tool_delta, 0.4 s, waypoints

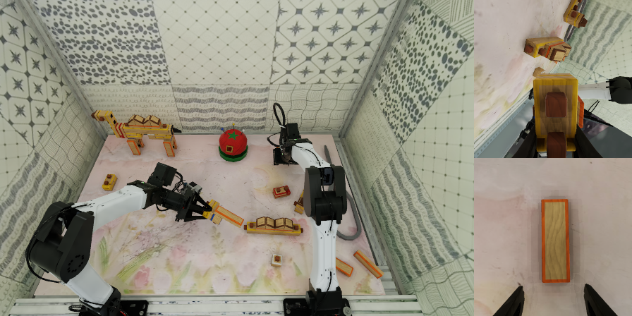R 199 831 670, -1 87 49, 100 0 3, 59. L -100 731 367, 92 34 -19, 39 -86 35, 31. Camera 869, 0 77 63, 100 0 0

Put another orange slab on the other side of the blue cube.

R506502526500501500501 L500500500500500500469
